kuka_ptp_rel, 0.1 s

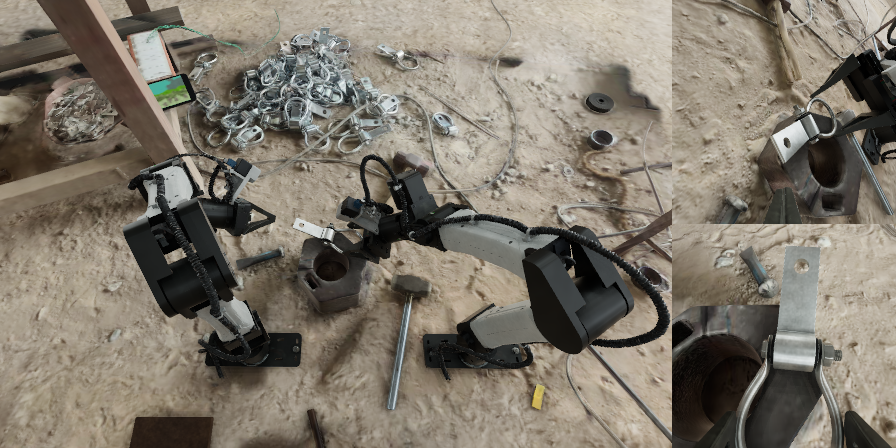R joints 32 78 37 -10 -36 -35, 220 25 94, 12 77 -62, 99 -16 -1, 66. L joints 28 87 58 -81 57 71, 237 198 152, 24 -83 -51, -61 -53 59, 0. Camera -179 47 816, 52 1 -86, 1 -100 -1

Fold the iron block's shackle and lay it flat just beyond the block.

R: PTP_REL {A1 -0.22, A2 -0.70, A3 1.57, A4 -2.40, A5 -0.17, A6 -0.16}
R: GRIP(25.3)
